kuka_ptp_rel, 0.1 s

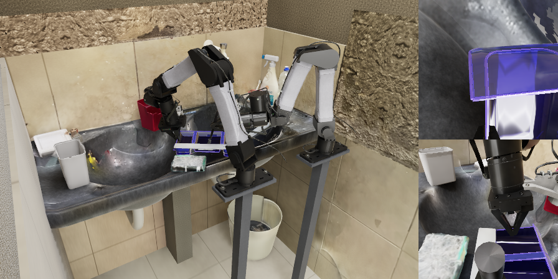R joints 58 98 25 63 1 -2, 227 170 125, 54 82 -18, 84 -55 2, 8. L joints 19 113 79 -56 16 57, 352 267 39, 7 -26 -96, -62 -77 16, 2. Camera -682 735 663, 75 -45 -49, -51 -86 0

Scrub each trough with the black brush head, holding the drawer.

R: PTP_REL {A1 -1.95, A2 -0.34, A3 0.17, A4 -0.44, A5 -0.53, A6 -0.01}
R: GRIP(0.0)
L: GRIP(0.0)
